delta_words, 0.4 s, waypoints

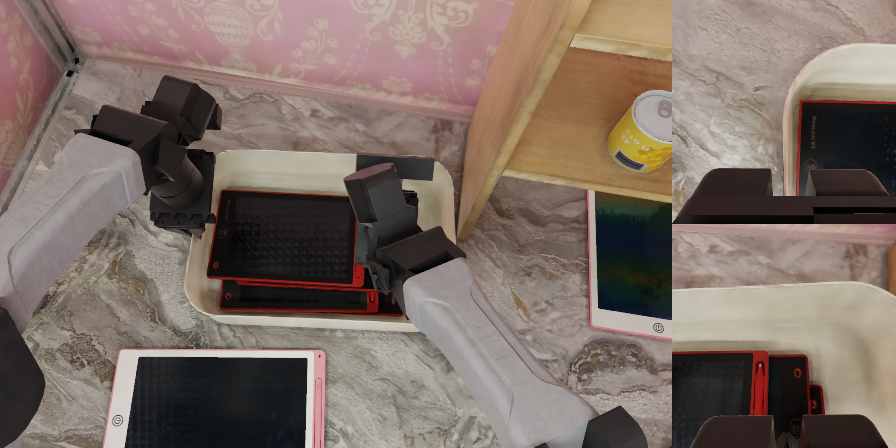R 65 735 310, 0 78 63, 100 3 -5, 0. L -190 709 318, 1 97 24, 100 0 -4, 2. Camera 775, 0 91 42, 100 -1 0

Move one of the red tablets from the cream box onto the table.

R left 1 down 5 near 3 tipaway 0 L right 0 tipaway 0 close 2
